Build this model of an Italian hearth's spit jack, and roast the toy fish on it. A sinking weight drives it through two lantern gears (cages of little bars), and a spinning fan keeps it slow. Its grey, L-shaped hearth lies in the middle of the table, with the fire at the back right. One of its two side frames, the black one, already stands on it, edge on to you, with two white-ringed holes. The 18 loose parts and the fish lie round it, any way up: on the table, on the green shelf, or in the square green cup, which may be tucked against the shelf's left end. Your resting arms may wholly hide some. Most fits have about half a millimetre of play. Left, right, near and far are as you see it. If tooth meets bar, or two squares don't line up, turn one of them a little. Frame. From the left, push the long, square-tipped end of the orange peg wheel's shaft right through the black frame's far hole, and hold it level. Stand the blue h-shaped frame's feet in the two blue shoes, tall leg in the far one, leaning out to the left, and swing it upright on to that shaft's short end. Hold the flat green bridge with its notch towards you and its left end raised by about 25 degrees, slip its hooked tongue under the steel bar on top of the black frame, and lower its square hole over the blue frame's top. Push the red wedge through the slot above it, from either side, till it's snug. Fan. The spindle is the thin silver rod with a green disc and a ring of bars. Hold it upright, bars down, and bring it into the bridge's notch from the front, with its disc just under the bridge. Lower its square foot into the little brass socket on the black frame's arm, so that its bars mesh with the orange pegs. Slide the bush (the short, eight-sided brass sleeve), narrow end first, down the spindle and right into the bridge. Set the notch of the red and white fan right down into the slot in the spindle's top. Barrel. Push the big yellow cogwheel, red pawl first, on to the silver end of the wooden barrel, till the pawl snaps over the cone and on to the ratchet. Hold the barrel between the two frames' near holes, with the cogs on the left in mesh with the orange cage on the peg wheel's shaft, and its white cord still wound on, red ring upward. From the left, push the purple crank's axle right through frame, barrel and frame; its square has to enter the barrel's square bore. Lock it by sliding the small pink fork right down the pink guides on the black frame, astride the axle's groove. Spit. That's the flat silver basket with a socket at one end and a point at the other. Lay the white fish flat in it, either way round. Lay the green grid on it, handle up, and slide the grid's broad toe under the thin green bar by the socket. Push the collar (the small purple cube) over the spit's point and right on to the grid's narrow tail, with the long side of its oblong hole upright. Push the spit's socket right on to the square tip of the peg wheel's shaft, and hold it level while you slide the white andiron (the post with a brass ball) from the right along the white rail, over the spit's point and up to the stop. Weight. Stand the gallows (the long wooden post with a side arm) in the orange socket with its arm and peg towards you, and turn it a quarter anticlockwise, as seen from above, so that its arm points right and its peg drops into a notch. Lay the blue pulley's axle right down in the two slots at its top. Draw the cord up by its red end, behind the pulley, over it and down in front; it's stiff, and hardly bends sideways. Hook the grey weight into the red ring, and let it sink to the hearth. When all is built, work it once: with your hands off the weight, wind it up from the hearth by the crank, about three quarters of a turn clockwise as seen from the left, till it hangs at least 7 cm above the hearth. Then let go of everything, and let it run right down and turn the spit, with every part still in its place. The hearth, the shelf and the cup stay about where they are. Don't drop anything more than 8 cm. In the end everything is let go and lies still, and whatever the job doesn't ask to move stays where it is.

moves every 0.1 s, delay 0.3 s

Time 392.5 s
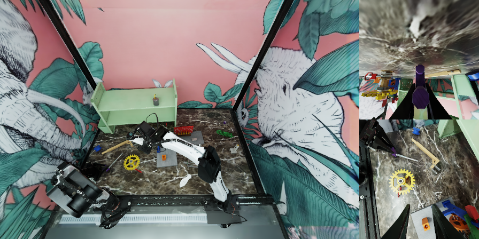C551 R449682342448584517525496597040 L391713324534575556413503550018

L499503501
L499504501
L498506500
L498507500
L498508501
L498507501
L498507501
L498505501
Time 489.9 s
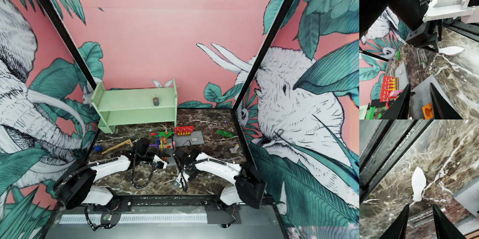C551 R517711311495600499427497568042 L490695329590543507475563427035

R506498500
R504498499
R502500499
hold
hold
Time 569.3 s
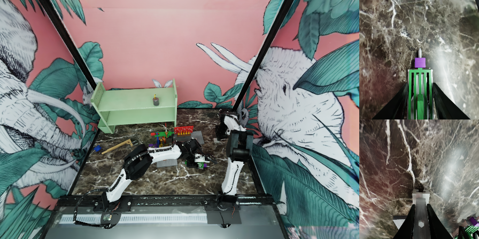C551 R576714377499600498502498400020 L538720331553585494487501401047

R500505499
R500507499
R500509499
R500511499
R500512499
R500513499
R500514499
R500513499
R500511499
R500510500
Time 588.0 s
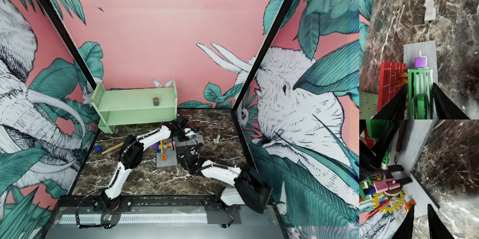C551 R504710340464575555553565446022 L522705377551581529512527404047

R533490489493505496500
R536496488490503494500
R539500489487503494500
R546496491487503494500
R533495490490501495500
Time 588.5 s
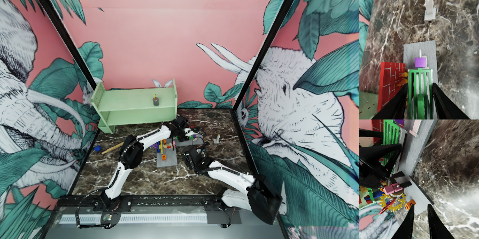C551 R513704338469578555551562440022 L522705377551581529511527404047

R532496491489499496500
R534498493487499496500
R543496497487501497500
R529497495489499498500
R527497495489497499506
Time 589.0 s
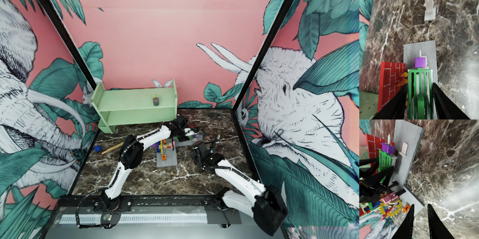C551 R528701338478585548549552430022 L522705377551581529511527404047

R529497498488497499506
R538496503487500499500
R526500500489498500500
R523502499488497501500
R525502502487498502500
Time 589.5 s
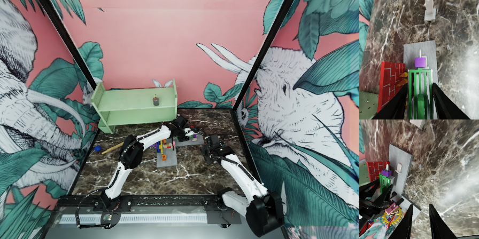C551 R543697342484590541544544422028 L522705377551581529511527404047

R533499508486500503500
R524500505489499503500
R521501504489499504505
R523502505488500505505
R530501511487502506500
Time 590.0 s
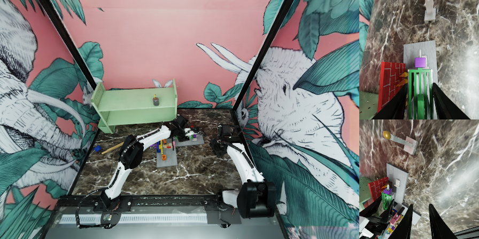C551 R558695348487594532539534415028 L522705377551581529512527404047

R522503507489501505500
R518504506488501506500
R519505508487502508500
R525505515486504509500
R520506508488503508500
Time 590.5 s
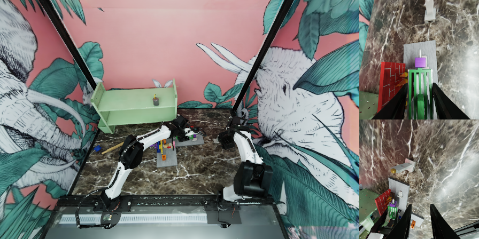C551 R570693355487596523534526410032 L522705377551581529512527404047

R515509507487504510505
R513510510485506512505
R515512515485507513500
R512519515484510515500
R503521508483511517500
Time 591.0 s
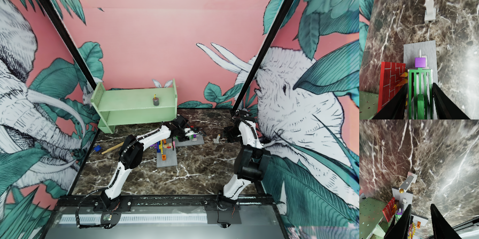C551 R580693365484598515527519406036 L522705377551581529512527404047

R497519505484511517500
R490518500486510516505
R485516494488510514505
R483514492489509513500
R484513493490507512500
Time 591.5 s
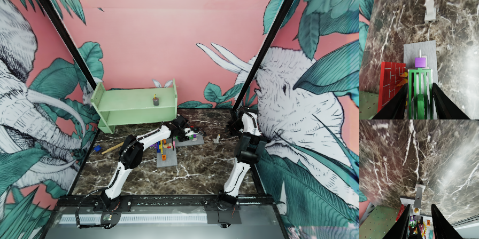C551 R587699377475597506515510402038 L522705377551581529512527404047

R485514494491506511500
R486514494491506511500
R486512494492505510500
R486512495492505510500
R486511494493504510500
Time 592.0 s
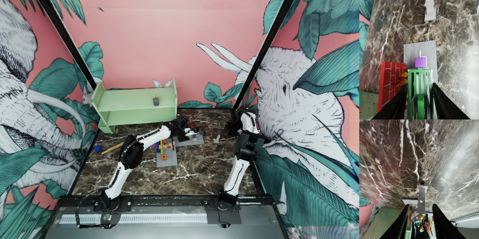C551 R585703378468595503507506400041 L522705377551581529512527404047

R487509493493503509500
R489507493494502508500
R490506492494502507500
R490506492494502507500
R490506492494502506500
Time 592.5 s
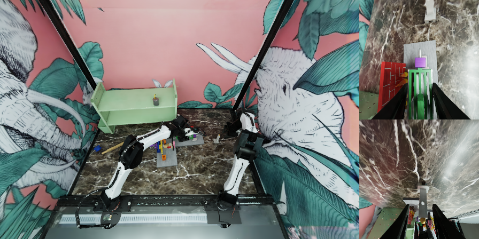C551 R584705379464593502503504400041 L522705377551581529512527404047

R490506492494501506500
R491505491494501506500
R494504492495501504500
R496501495497501503500
R498500497
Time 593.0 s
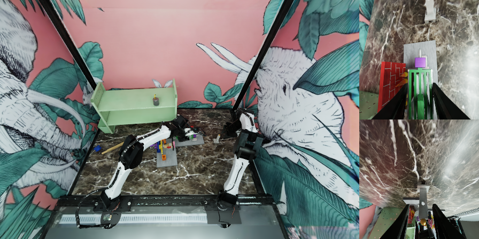C551 R583706379462592501502502400041 L522705377551581529512527404047

R500500498
hold
hold
hold
hold
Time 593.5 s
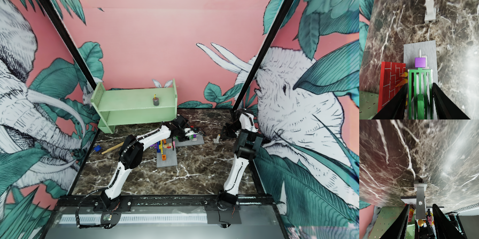C551 R581706377459591498501499400041 L522705377551581529512527404047

R496510499
R493517500
R493517500
R493514504
R494513507503499499500
R495512506503499499500
R496509506503500499500
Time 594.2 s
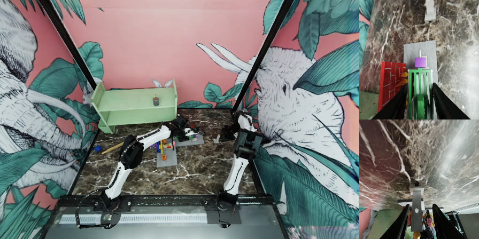C551 R579711375458591495501495400041 L522705377551581529512527404047

R496510504
R496509504
R496509504
R496509505
R496509504
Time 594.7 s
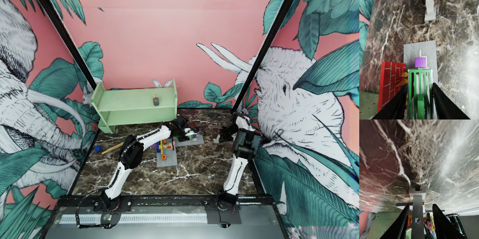C551 R577715376458591496501496400041 L522705377551581529512527404047

R497506504
R498504504
R499502504
R499502504
R499502503
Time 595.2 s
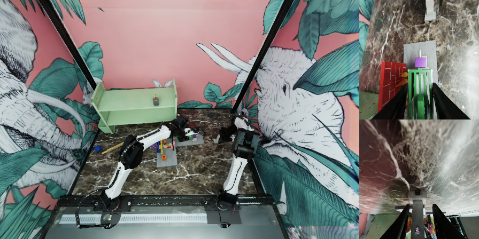C551 R576717376458591496501496400041 L522705377551581529512527404047

R499502503
R499501502
hold
hold
hold
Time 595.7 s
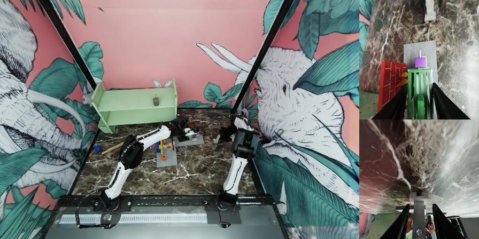C551 R576718376458591497501497400041 L522705377551581529512527404047

R500499500501500500460
R500499500501500500460
R500499500500500500480
R500499499500499500481
R500499499500499500481
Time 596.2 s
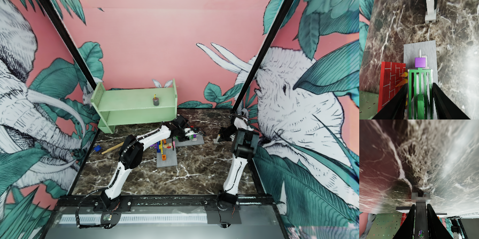C551 R576718377458591498501498400020 L522705377551581529512527404047

hold
R499489500
R498480500
R485475502500498500490
R473471505501496500490
R460475508501495499490
R455478509502495499490
R470480508503498499490
R476482508504500500490
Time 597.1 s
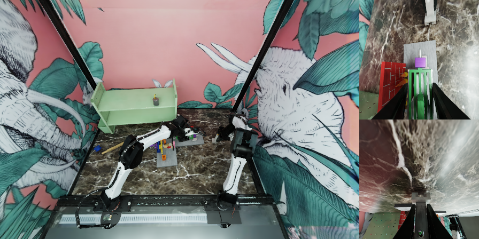C551 R571716377458591495505496400020 L522705377551581529512527404047

R480483510504501500490
R479484510505500500490
R482484510505500500490
R481485509505500501490
R477486509505499502490
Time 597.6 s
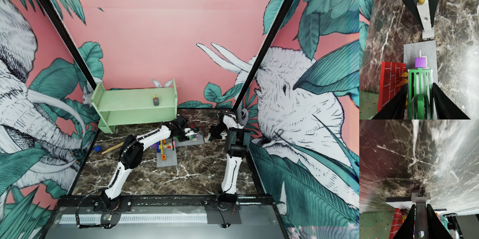C551 R557716378460591490510494401020 L522705377551581529512527404047

R473487508505499503490
R471487507505499505490
R469487507504499506490
R466488507504498508490
R463488507504498509490
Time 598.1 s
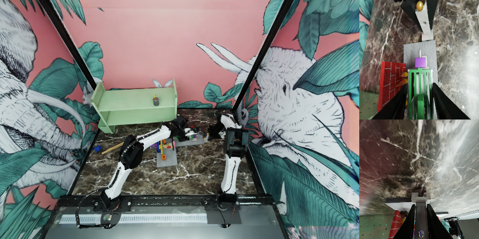C551 R557716378465593490511494401020 L522705377551581529512527404047

R461489507504498510490
R461488506504498510490
R461488506504498511490
R461488506504498512490
R461488506504498513490
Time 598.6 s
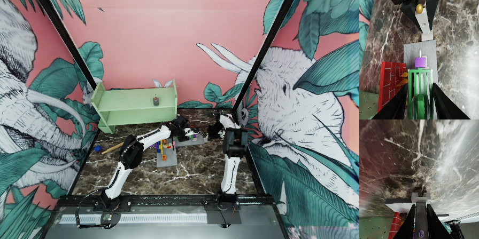C551 R557716378469595491511494401020 L522705377551581529512527404047

R461488506504499513490
R461488506504499513490
R462488506503499513490
R461488506503498513490
R461488506503498513490
R476492505504498514490
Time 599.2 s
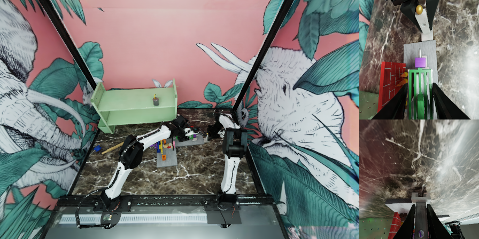C551 R557716378470595491511494401020 L522705377551581529512527404047

R490495503504498515490
R504498502504497515490
R505498501503498514490
R505486504505498509490
R505476506505498504490
R499472505504498503490
R494468506504498503490
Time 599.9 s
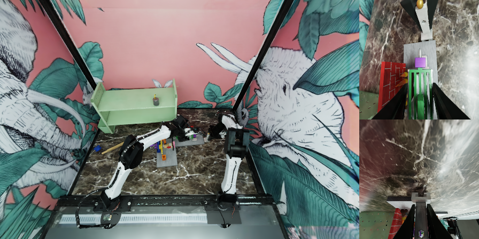C551 R558716379460592494512498401020 L522705377551581529512527404047

R494474505503498502490
R496479502503499502490
R492484502502499502490
R486488502
R481489503
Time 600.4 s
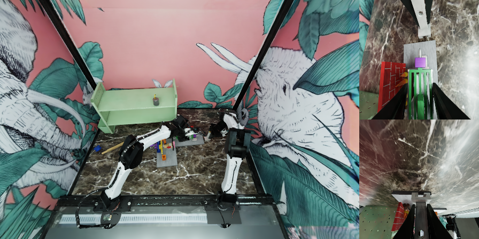C551 R558712380459591494513500401020 L522705377551581529512527404047

R479491503
R481494503501501502490
R485495503
R488495504
R492495504
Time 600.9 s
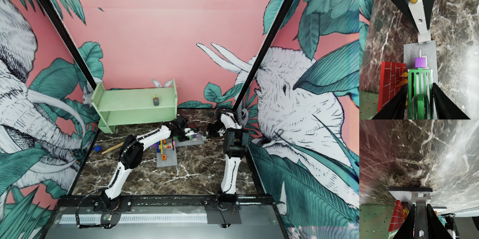C551 R553712379459591492516499401020 L522705377551581529512527404047

R493495504
R492494505502501501490
R491495504
R489496504
R492496504
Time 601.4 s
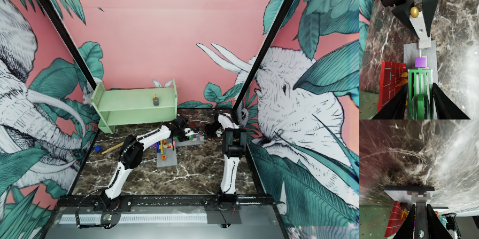C551 R550713379459591492515498401020 L522705377551581529512527404047

R495496504
R498495504
R498495504
R498494503
R498494503
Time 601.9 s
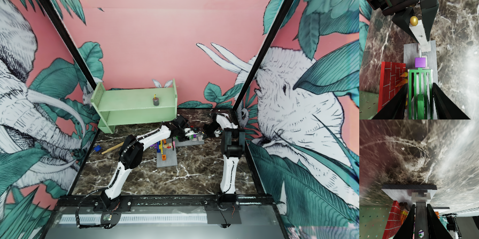C551 R547714379459591492515498401020 L522705377551581529512527404047

R499495503
R499495503
R499495502
R500495502
R500496502
R500496502
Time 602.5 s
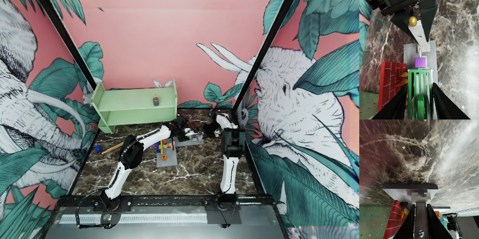C551 R547714380458590492515498401020 L522705377551581529512527404047

R500496502
R501496502
R500496502
R500496502
R500497502
R501498502
R500499501
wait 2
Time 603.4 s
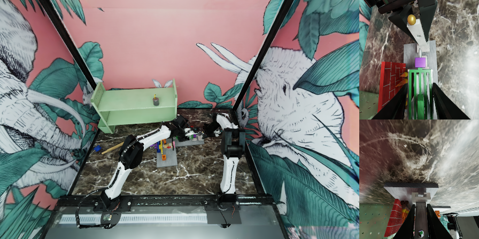C551 R546713380458590493514499401020 L522705377551581529512527404047

hold
R499502500499501501490
R498504500499502501490
R498506500
R498508500499502501490
R498509499
R498510498
R498511496498501500490
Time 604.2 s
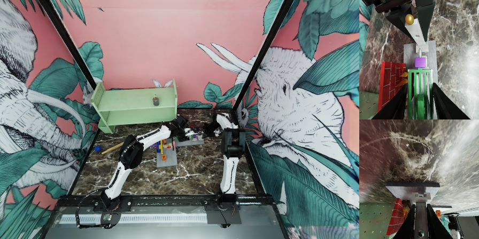C551 R546712381457590494513500401020 L522705377551581529512527404047

R498512495
R498511494
R498509494
R499509495
R498508494
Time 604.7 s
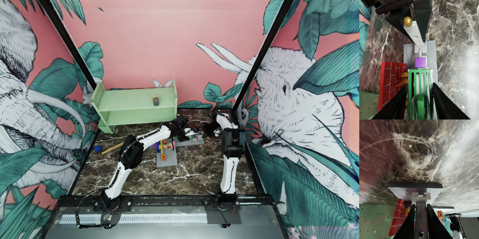C551 R546713382457590496512501401020 L522705377551581529512527404047

R499507495
R499505497
R500503499
hold
R500502499
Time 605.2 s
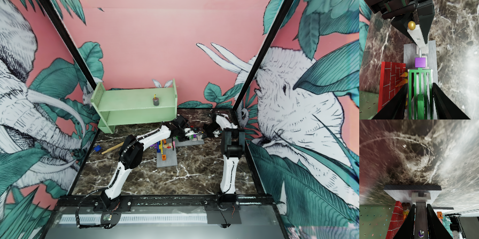C551 R546715381457590494512499401020 L522705377551581529512527404047

R500502499
R500502499
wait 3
R499501499 L500501501500499500490
R498501498500499499490
R497501498 L499501502500498501490
R495500499500499500490 L499501502
R494500498 L499501502
R492500498499499501490 L500501502
R490500498 L500501502
R490499498
R490499498
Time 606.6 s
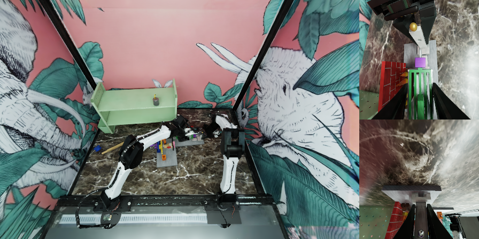C551 R545715380457590494512499401020 L522705377550581529512527404047

R500500500500500500490 L500500500
hold
hold
hold
R498499500
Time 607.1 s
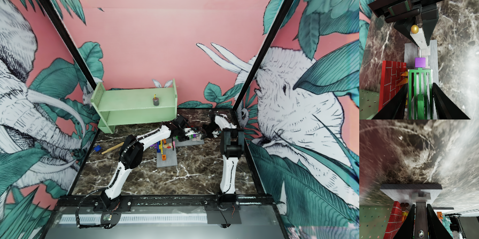C551 R544715380457590494512499401020 L521705377550581530513527405047

R497499499500499501490
R495499499
R493498499500498501490
R490498498
R487498498500498502490
R485498497499498502490
R483498497499498503490
R484498498499498503490
R487498498
R488498498
R487498498
R486498498
R483498497
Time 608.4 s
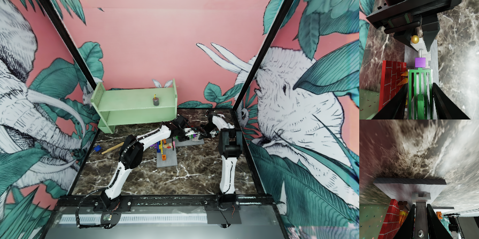C551 R540715380458590493515499401020 L521705377550582530514527405047

R481498497499499503490
R479498497499499503490
R481498497499499503490
R486498498499499503490
R500500500500500500490
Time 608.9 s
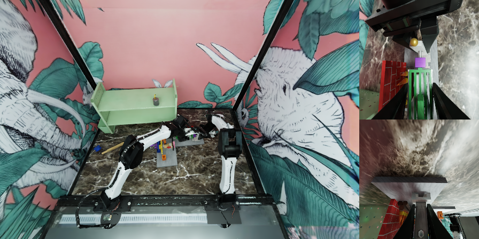C551 R538715380458590492514498401020 L521705377549582530513527405047

R500500500
hold
hold
R499500500500500500515 L499500501500500499525
R499500500500500500515 L498499502500500499525
R505491501500500500513 L496487501501500498522
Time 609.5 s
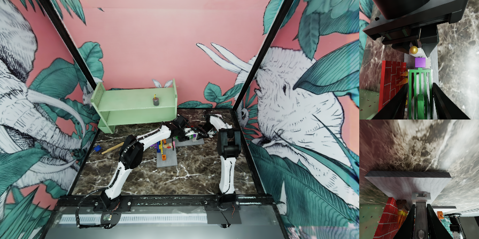C551 R536715379458591492515498401020 L521705377549582530513527405047

R511483502 L495474501503500497500
R516474503 L491464495502500498500
R518468504 L486456489
R516476501 L486455479501498501500
R510485497 L488461470500497504500
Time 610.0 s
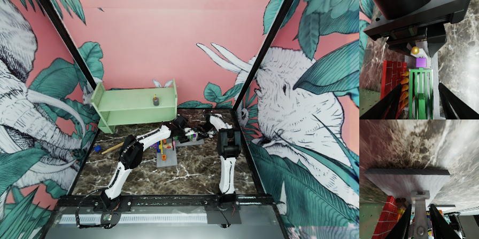C551 R536713379457590492515498401033 L521703377550581530514527405070

R506492495 L488470464498495507500
R504493498 L492485467496496508500
R512491497504495499500 L484489468496495509500
R519488495508492500500 L475487471496493509500
R526487493511489501500 L468480468497492510500
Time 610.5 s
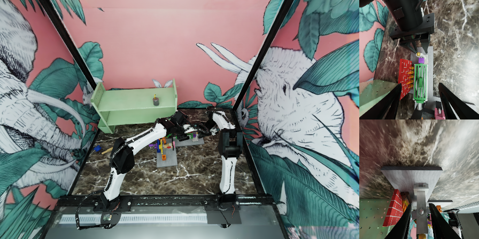C551 R539708380457590491514497401033 L519686370549580534517530406070

R522489494509491501500 L472484475498493508500
R517492493510489501500 L469490474497494508494
R512495490511487501500 L463500473495494510494
R513495486512486501500 L456504471494493512500
R510494492511489501500 L464502477496495509500
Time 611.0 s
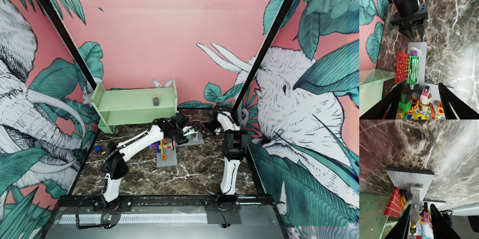C551 R546704377457590495521504402033 L514676360542583536522529407069

R510494494512489501500 L463501479496495508500
R507496490513488502500 L459504480496495509500
R506497484513486502500 L452507479495494510500
R506496490512489502500 L459507483496495509500
R503495491513489502495 L458508484496495508495
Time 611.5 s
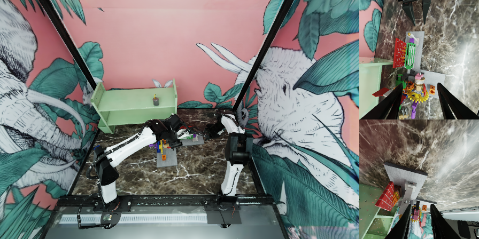C551 R549703371455589497534514407033 L503673351533588535526528407065

R500497488513488502495 L455510487495495508495
R498498482513486502500 L447514485494494509500
R499497489512489501500 L458511489495495508500
R497498489513489502500 L458512488495496508500
R494499486513488502500 L457514489495497508500
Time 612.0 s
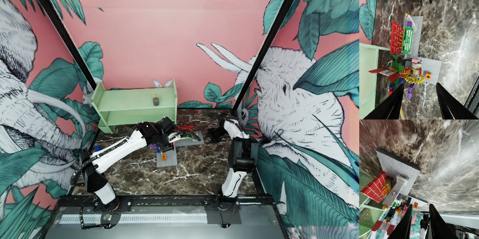C551 R549702363453588500546525415029 L489673345526591534529526408061

R490500480513487503500 L448519486494496509500
R492499488512489502500 L458515489494498508500
R490499489512489502500 L460514489495499507495
R485501487513488502500 L459517490494499507495
R481502480513486503500 L450522488493498509500
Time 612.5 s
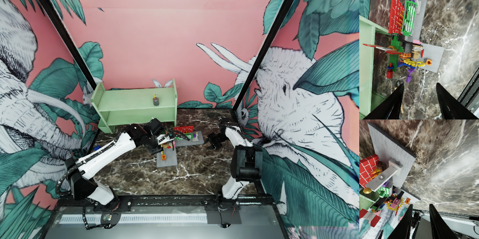C551 R547701354450587504556535425029 L474674342519593532535524410061

R486500487511489503500 L461518490493500507500
R485500489512489503500 L462518490493501507500
R482502489513489503500 L461521490492501507500
R477503482514487504500 L453524489491500507500
R482500489512490503500 L464520489492501506500
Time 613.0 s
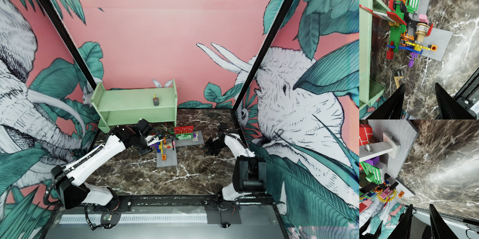C551 R542701345447585506564544437029 L459676340512594531540524412056

R481500493513490503495 L465520489492502505495
R477502492513489503495 L463522490491502505495
R472504486514488504500 L456526490490501506500
R479502492511491504500 L466522491492502505500
R478501497512492504500 L469522491491503504500
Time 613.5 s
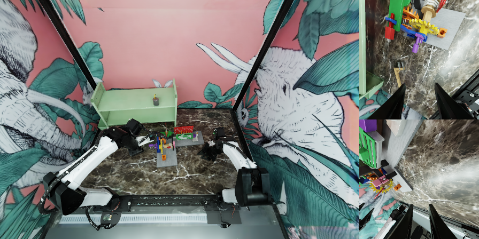C551 R535702337444582508570553451026 L445680340507596528543523413053

R474502498513492504500 L467524493491503503500
R468505493514490504500 L459527495490501504500
R476502498511493504500 L470524494491502503500
R476501504512494504500 L473524496491503503495
R472502506513494505500 L471527498491503502495
